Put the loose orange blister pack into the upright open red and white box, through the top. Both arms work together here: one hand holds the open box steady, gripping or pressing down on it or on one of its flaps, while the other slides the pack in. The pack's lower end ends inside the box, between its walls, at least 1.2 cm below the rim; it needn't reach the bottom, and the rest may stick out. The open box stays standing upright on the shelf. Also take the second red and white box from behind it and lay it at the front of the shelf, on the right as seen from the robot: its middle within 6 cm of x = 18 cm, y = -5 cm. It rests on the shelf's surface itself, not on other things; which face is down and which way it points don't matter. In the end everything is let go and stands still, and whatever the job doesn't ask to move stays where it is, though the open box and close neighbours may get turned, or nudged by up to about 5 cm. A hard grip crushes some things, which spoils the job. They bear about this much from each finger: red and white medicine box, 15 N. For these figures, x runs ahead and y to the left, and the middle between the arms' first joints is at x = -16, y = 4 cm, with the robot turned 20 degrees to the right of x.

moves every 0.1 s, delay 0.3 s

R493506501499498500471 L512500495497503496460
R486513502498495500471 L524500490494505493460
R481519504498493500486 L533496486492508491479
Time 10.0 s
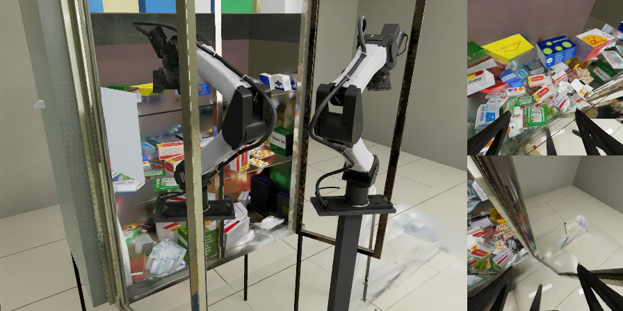C522 R591557534497553585600498505092 L452556525492554584600500509092

R480521505498494500500 L536492485493509490500
R486516504498497501500 L525493490495507492500
R486518507498497501500 L524501491495507491500
R482522511498496500500 L528508490494509488500
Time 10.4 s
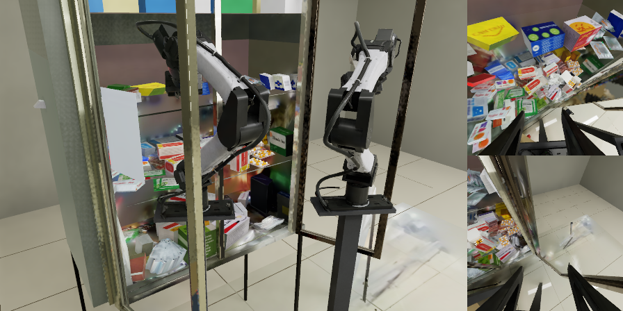C522 R585562535489555583599498514063 L461559520503562578600491503050

R484520508497497500500 L525507491495509490500
R487519508497499500500 L521516495499509491500
R487518511499499500500 L519528496501510491500
R485520511498497500500 L519531496503511492500
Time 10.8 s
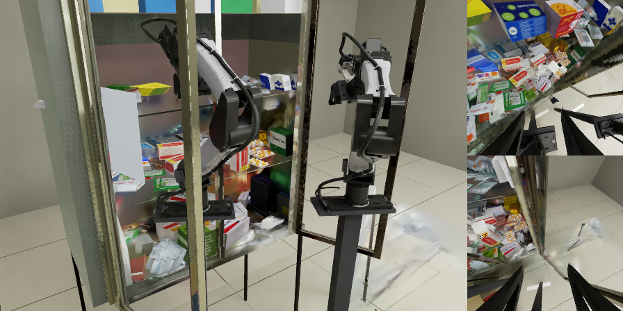C522 R578570537481557579597498525063 L469561516516568572598481496050

R483522512497497500500 L515530499509512497500
R481522514497496500500 L512532502513513500500
R482522513497497500500 L509528503515513503500
R480524514496497500500 L505522507519514507500
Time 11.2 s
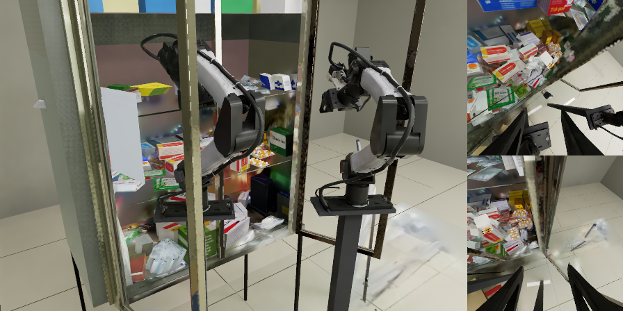C522 R572576540475559577595498532063 L474572514527568568595472491050

R477525515497496500500 L503518509522514511500
R482521512497497500500 L503511508520513510500
R482523511497497499500 L501506508521512513500
R478522514498495499500 L499505509522511514500
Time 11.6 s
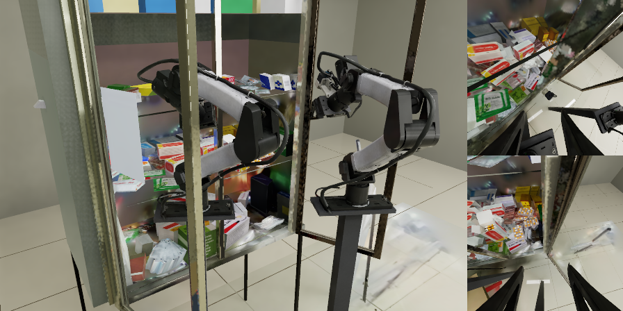C522 R564583545469560574592499539063 L475584514531562572595474483050

R481520511497496499500 L500503508519509512500
R480523510497496499500 L500500509520509513500
R475523512498495500500 L498500509521509514500
R479519510498496500500 L497499508518507512500
